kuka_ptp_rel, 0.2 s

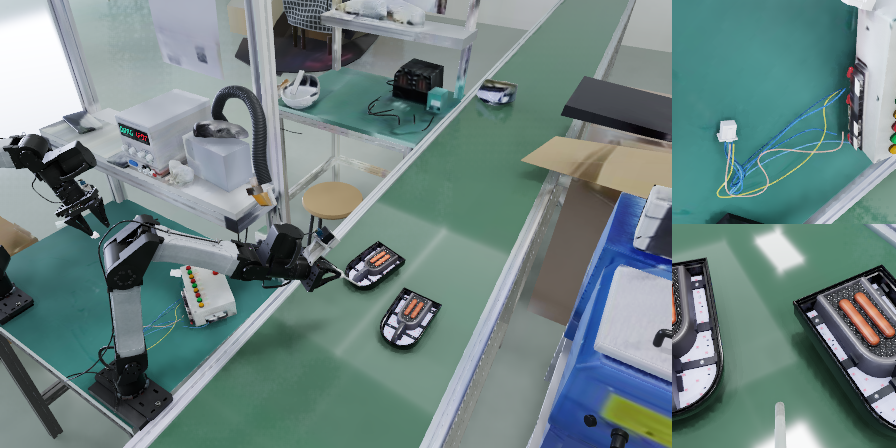R joints -32 100 66 5 -1 -1, 438 -556 187, 76 -46 -47, -52 -86 0, 24. L joints -43 81 81 -68 12 -93, 204 37 228, 13 -41 -90, 70 -60 38, 47. Camera -316 -1040 1018, 67 43 -60, 54 -84 1

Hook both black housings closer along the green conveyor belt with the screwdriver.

R: PTP_REL {A1 -0.01, A2 -0.21, A3 -0.04, A4 0.02, A5 0.23, A6 -0.13}
R: GRIP(0.0)
L: GRIP(47.9)
